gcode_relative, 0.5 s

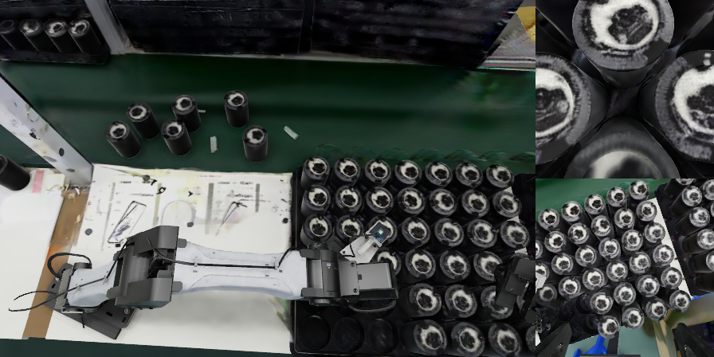R 272 -371 306, 49 0 -87, 1 -100 0, 95. L 268 -158 63, 48 -21 -85, -42 -91 -1, 72. Camera 70 -52 801, 38 16 -91, 38 -92 0

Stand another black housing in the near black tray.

T2 G91 G1 X-11.8 Y11.6 Z58.2 A0.2 B0.1 C-0.1 S83.9
